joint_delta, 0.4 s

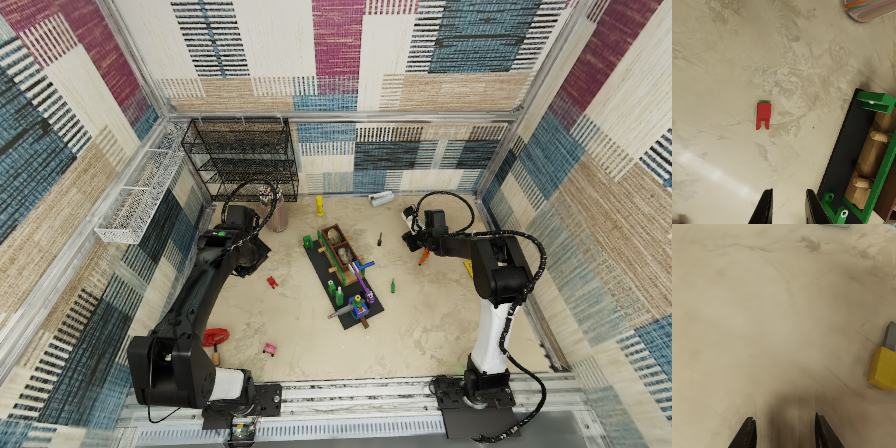R joints 6 119 69 5 -11 -19, 513 -228 28, 66 24 -71, 44 -89 10, 36. L joints -6 80 72 -58 1 -50, 323 274 188, 39 -4 -92, 64 -70 30, 20. Camera -111 61 889, 62 -2 -78, -3 -100 0

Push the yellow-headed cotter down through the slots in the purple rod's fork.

R492508484606597640501 L500500500500500500501
